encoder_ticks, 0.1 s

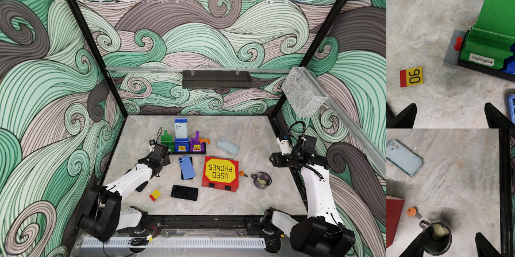R joints -20 65 59 -55 -12 -20, 266 -366 191, 52 3 -85, 6 -100 0, 60. L joints -21 75 39 -21 -24 -33, 313 256 95, 61 20 -77, 31 -95 1, 84. Camera -120 60 894, 64 0 -77, 0 -100 1
1821,2783,2714,1421,1914,1817,60,1810,2904,2492,1809,1777,1677,84

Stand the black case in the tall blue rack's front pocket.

1821,2783,2714,1421,1914,1817,60,1964,2899,2547,1550,1931,1597,83
